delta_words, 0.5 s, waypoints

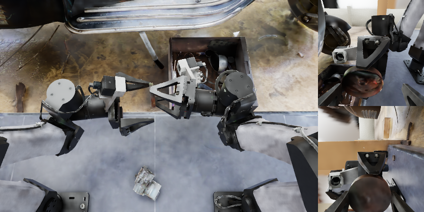R -4 532 240, -99 1 14, 1 100 -1, 60. L -26 536 225, 99 1 11, 11 -3 -99, 92. Camera 884, 1 93 37, 100 -1 0

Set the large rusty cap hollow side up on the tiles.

R near 1 tipaway 0 close 11 L right 3 up 7 away 13 tipaway 1 ccw 3
